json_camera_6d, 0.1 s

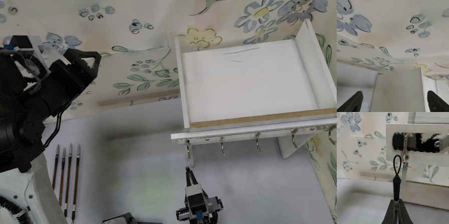R 52 154 603, -23 -86 45, 96 -28 -4, 6. L -177 -90 535, 33 -56 76, 66 -44 -61, 88. Camera 881, -13 -40 -91
{"right": {"position": [0.052, 0.154, 0.603], "rotation": [-0.158, -0.427, -0.890, 0.960, -0.276, -0.038], "gripper": 0.006}, "left": {"position": [-0.177, -0.090, 0.535], "rotation": [-0.673, -0.706, -0.220, 0.660, -0.439, -0.609], "gripper": 0.088}}

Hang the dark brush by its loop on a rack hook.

{"right": {"position": [0.054, 0.153, 0.602], "rotation": [-0.151, -0.428, -0.891, 0.960, -0.279, -0.029], "gripper": 0.000}, "left": {"position": [-0.177, -0.090, 0.535], "rotation": [-0.673, -0.706, -0.221, 0.661, -0.440, -0.608], "gripper": 0.089}}
